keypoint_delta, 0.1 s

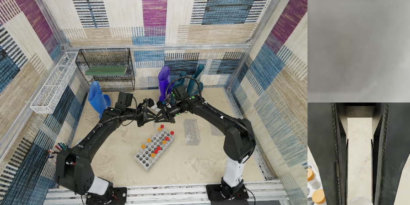R 4 670 423, -86 46 -20, -22 1 97, 14. L -7 638 420, 85 48 19, 23 -1 -97, 14. Camera 887, -1 78 63, 100 1 0

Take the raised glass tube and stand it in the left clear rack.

R500500500499500504501500496 L500500500499500505501499496
